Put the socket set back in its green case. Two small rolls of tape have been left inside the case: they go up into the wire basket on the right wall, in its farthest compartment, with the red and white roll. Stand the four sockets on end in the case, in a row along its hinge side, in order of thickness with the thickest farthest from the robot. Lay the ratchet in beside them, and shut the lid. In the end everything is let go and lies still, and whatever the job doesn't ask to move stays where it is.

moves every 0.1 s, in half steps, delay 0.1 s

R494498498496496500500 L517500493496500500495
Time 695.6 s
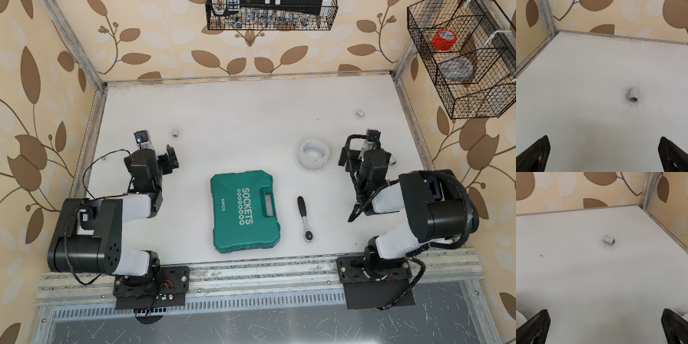C561 R582708392515534593599497485095 L419704383477540589597499526095

R486496495494490498500 L531500486494502498495
R475492490490484495488 L556496474490502497489
R465486487488476493488 L569492465488500497491
R453488482481468493483 L584494452480498497483
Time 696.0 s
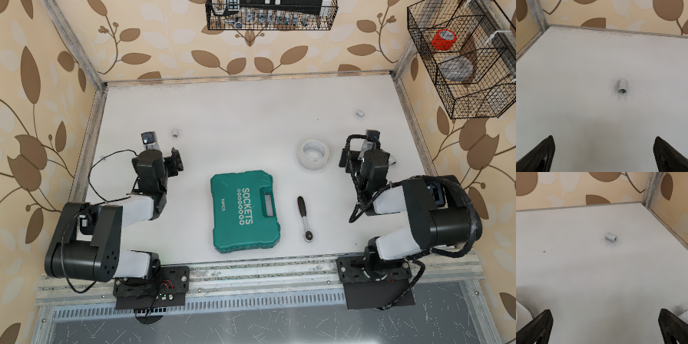C561 R581707390512537592599496489084 L428704380482544588598499521082

R445488480475462490489 L591498443476494496488
R438490477471458490484 L595496437474492496482
R434498471467456487489 L595496433472490498488
R435504463463454487483 L588500426472488500481
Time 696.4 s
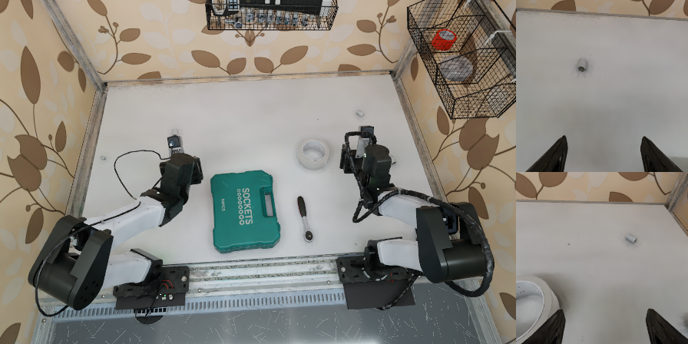C561 R573703388497544590599492507064 L449703372490555583599498513058

R437506459463454487488 L584500424472488500487
R439500455463454487483 L580504422472486502481
R437498453465452487489 L580504422474486504488
R439494451465452487487 L580500422475486506484
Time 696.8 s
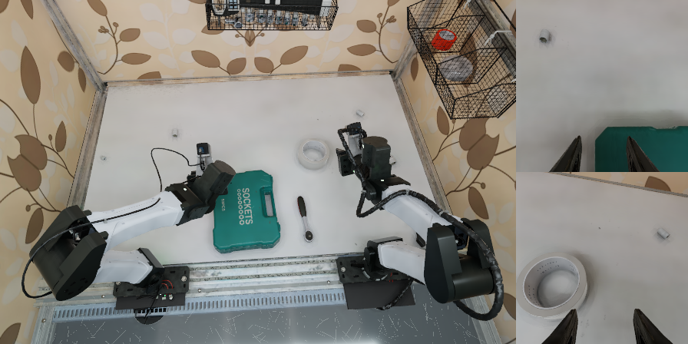C561 R564701384482558579595490529042 L470703360495566575599496510034

R440492449467452489492 L578496422477488506490
R442488450467452489493 L578494424479488506494
R442488448467452489500 L578492424481488507500
R446490448467454491500 L574492427483488507500
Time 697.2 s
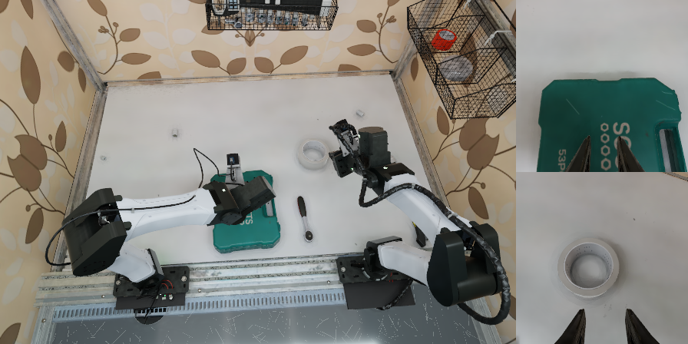C561 R556698379469569565586491550033 L490702348497575567600497508024

R450494446467456491500 L569492429485488509500
R458498449469460492500 L555494436485490509500
R460496451472464494500 L548496441487490509500
R467496457476470494500 L531496454489492509500
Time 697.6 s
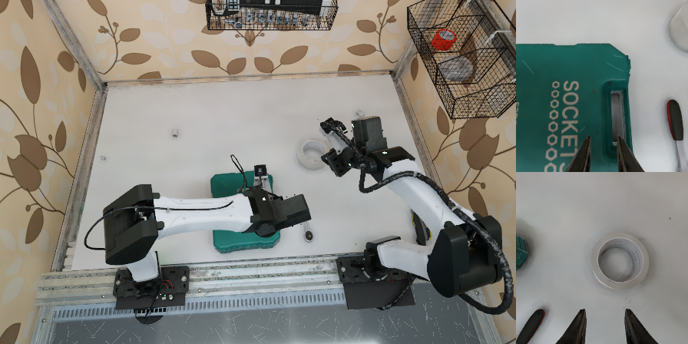C561 R549696374462578549575495566033 L505701338497579561599496510024

R473494464480474497500 L523498462491494509500
R480494472486480497500 L508498473493494510500
R484496477488484499500 L499498482495496510500
R487496483492488499500 L491498489497496510500
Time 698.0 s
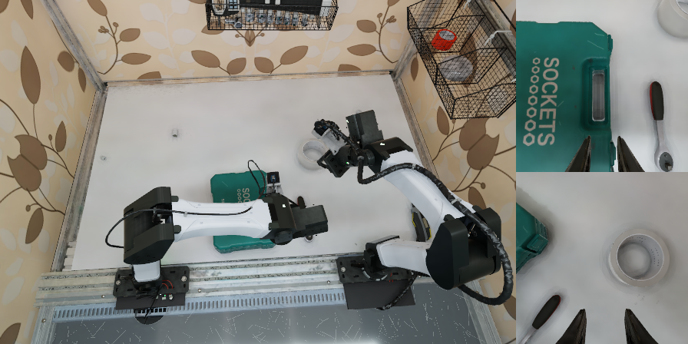C561 R546696370460582540569498573033 L511701333496581558599497511024

R491496487494492502500 L486498495499496510500
R491494491496492502500 L486498497499498510500
R490492493498494502500 L488498497499498510500
R490492493498494502500 L490498499501500508500
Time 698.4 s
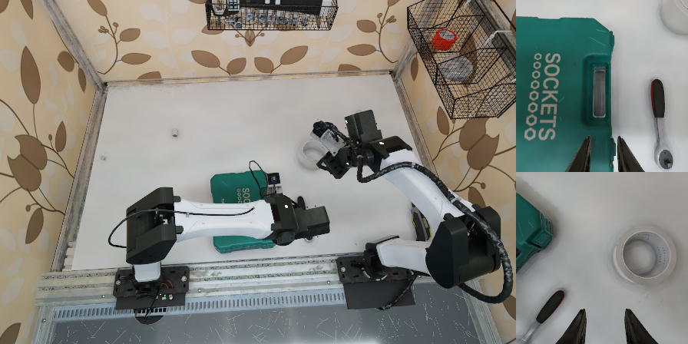C561 R546696369459583537567500574033 L511701333495582557599497512024

R492494495 L490498499501500508500
R496496498 L490498499501500508500
L494498502
L496498502
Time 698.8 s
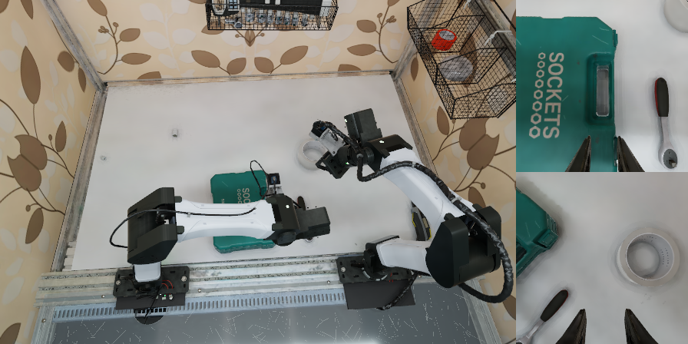C561 R545695369458583536566501575033 L510701332492582557599501513024

L498498502
L498498502
L500496504
L500498504
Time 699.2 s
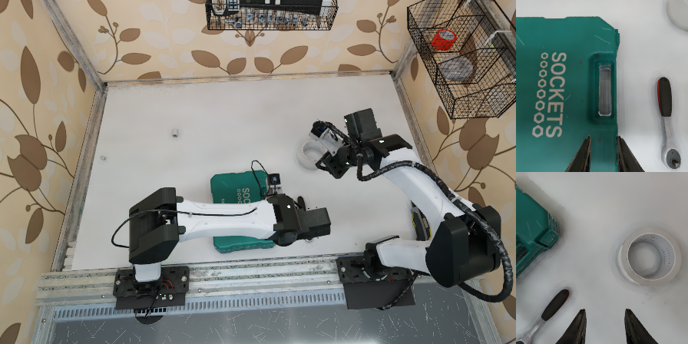C561 R545695369458583536565501576033 L509701332492582557599502513024

hold
hold
hold
hold
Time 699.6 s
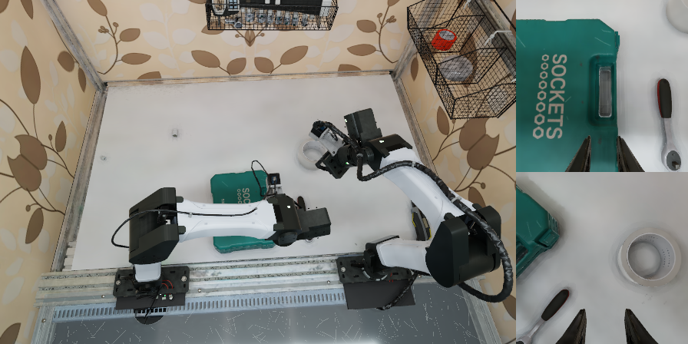C561 R545695369458583536565501576033 L509700332491581558599502513024

L504520524
L507538547
L508546551
L504556554
L506554549
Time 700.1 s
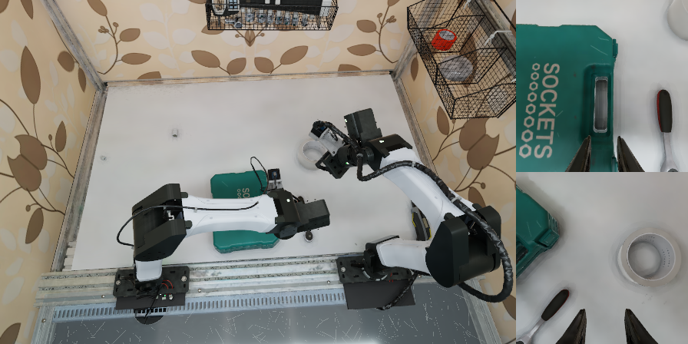C561 R545695369458583536565501576033 L510705339491581558599501514024

L509550543498506500500
L507544539498506500500
L506532525498506500500
L507532515498506500500
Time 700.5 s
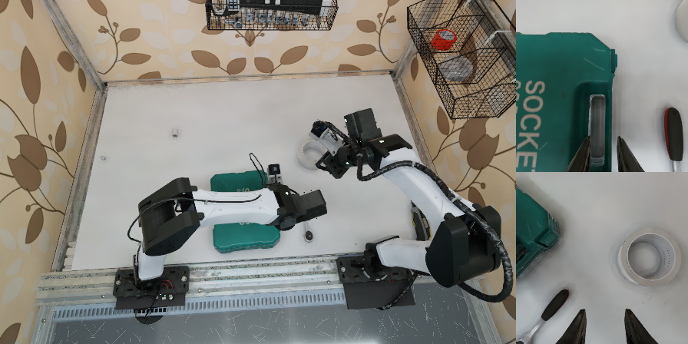C561 R545695369458583536565501576033 L511710346491581558599501514024

L503532508496506500500
L499536508
L495530508
L498530504
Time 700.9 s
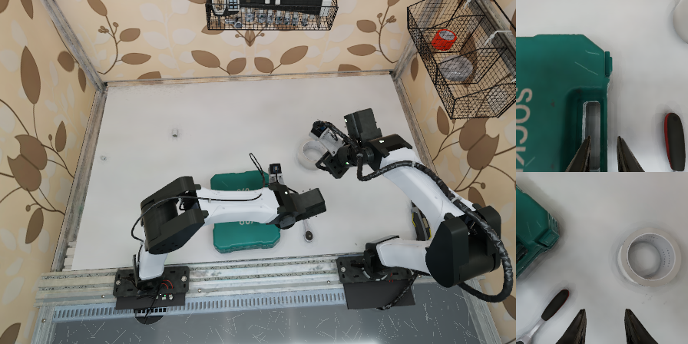C561 R545695369458583536565501576033 L511713347492580559599501512024

L498530500
L498530498
L496532496
L496532496
